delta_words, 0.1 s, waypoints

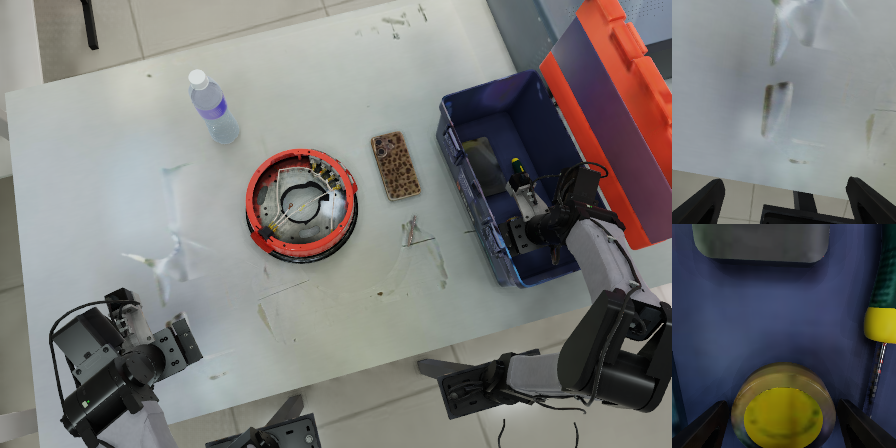R 378 928 222, -5 98 19, 95 -1 32, 81. L -285 787 -8, -10 97 22, 89 -1 45, 89. Camera 949, 0 97 25, 100 0 0

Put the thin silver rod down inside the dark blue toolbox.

R right 1 up 77 away 1 tipaway 0 open 1 L left 1 tipaway 0 open 1
